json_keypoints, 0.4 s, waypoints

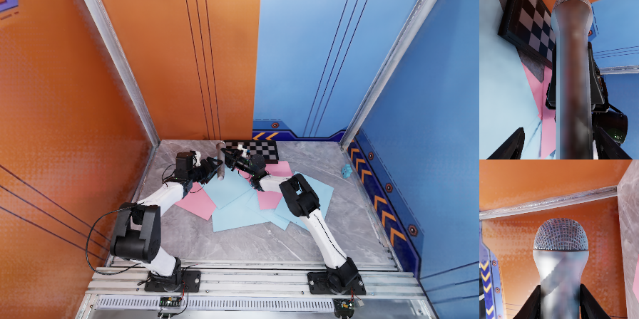R 514 144 167, 43 88 21, -7 27 -96, 36. L 420 162 171, 65 -63 -42, 12 -46 88, 68. Camera -140 54 873, 65 1 -76, 1 -100 0
{"right": {"points": [462.0, 38.9, 141.9, 515.5, 136.8, 194.2, 511.5, 151.8, 140.7]}, "left": {"points": [342.0, 238.5, 220.9, 425.2, 142.1, 209.7, 415.0, 182.8, 132.0]}}

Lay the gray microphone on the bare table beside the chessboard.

{"right": {"points": [461.6, 38.7, 142.6, 514.5, 141.3, 176.9, 513.1, 146.5, 157.6]}, "left": {"points": [372.3, 215.0, 219.3, 457.3, 122.6, 208.1, 450.4, 157.3, 138.8]}}
